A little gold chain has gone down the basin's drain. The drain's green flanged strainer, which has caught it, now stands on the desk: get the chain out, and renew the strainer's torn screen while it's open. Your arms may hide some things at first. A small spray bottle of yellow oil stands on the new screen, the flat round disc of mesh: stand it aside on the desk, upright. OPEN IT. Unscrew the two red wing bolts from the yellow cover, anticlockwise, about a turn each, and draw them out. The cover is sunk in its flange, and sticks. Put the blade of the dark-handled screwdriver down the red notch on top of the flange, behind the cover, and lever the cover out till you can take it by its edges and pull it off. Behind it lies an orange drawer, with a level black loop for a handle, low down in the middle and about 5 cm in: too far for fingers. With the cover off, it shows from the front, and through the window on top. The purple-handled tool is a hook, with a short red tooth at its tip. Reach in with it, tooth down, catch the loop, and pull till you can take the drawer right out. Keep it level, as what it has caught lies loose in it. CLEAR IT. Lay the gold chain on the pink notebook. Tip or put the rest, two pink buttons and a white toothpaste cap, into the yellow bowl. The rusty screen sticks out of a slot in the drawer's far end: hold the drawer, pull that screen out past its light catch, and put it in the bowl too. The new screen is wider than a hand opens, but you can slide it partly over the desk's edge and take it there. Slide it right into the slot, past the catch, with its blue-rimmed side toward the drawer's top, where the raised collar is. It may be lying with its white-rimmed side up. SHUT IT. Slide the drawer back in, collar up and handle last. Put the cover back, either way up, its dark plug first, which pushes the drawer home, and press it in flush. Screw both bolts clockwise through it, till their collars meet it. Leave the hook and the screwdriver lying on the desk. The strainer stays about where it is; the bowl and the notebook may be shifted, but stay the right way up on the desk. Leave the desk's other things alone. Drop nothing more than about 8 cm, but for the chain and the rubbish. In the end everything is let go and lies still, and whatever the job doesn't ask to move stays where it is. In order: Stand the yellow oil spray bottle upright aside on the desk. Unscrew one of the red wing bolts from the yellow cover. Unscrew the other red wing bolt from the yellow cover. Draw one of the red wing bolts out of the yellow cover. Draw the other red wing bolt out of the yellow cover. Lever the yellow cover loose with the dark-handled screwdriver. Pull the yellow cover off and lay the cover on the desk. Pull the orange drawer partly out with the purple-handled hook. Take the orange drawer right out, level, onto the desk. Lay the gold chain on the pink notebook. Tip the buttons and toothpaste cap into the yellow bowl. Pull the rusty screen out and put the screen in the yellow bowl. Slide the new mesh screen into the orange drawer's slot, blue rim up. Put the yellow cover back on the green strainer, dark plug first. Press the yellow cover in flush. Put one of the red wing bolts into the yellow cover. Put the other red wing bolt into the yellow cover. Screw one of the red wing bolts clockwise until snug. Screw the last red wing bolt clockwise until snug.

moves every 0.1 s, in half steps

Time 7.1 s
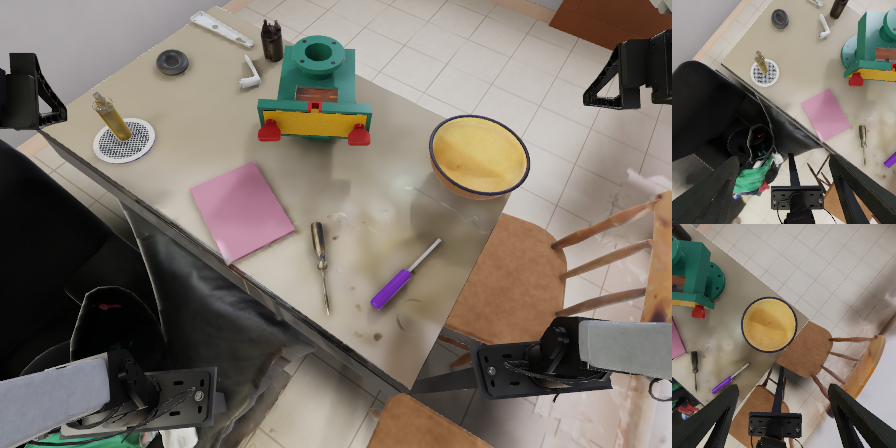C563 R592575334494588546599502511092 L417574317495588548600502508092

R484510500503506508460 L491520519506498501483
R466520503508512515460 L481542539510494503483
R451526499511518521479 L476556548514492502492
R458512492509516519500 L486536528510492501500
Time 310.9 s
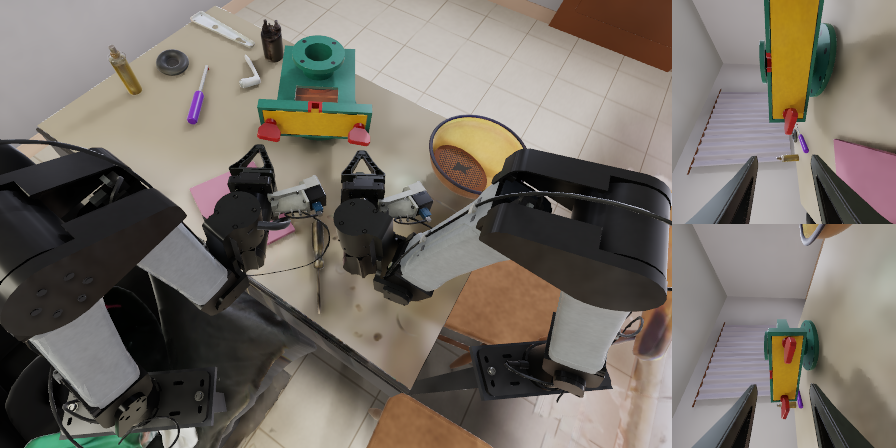C563 R515623344502509600504600491055 L473622344501509600503600491055

hold
hold
hold
hold
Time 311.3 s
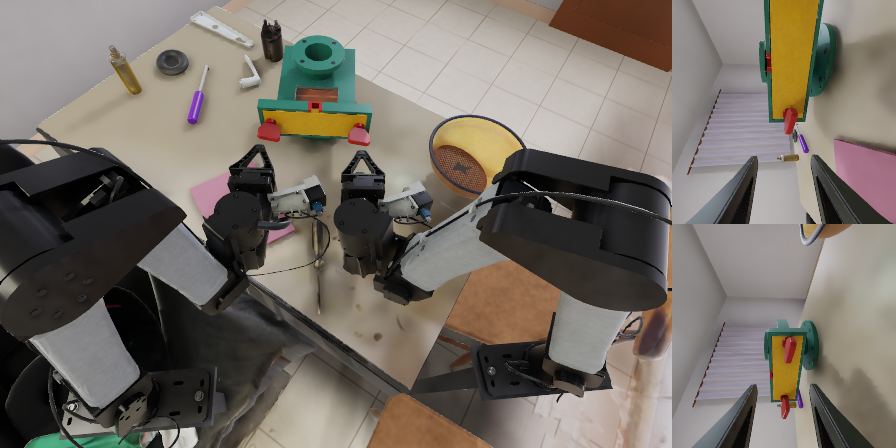C563 R515623344502509600504600491055 L473623344501509600503600491055

hold
hold
hold
hold
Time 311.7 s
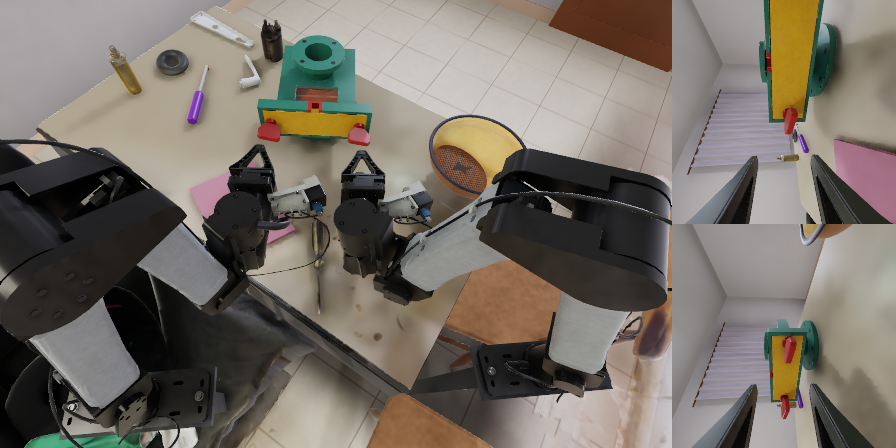C563 R515623344502509600504600491055 L473623344501509600503600491055

done
